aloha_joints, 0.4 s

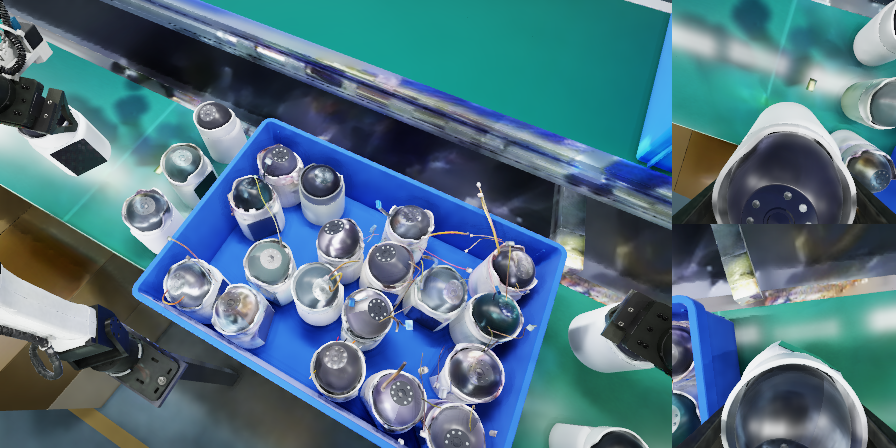R joints -12 94 91 -60 -1 -5, 387 -387 217, 43 -7 -90, -12 -99 2, 84. L joints 45 94 103 -81 5 28, 253 547 261, 28 16 -94, 30 -95 -7, 85. Camera 117 -60 735, 37 20 -90, 48 -88 0
[0.793, 1.642, 1.806, -1.414, 0.088, 0.482, 0.90, -0.204, 1.647, 1.580, -1.050, -0.019, -0.082, 0.89]

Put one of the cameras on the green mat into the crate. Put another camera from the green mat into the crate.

[0.485, 1.461, 1.824, -1.576, 0.168, 0.622, 0.70, -0.097, 1.801, 2.125, -1.434, -0.157, -0.373, 0.70]
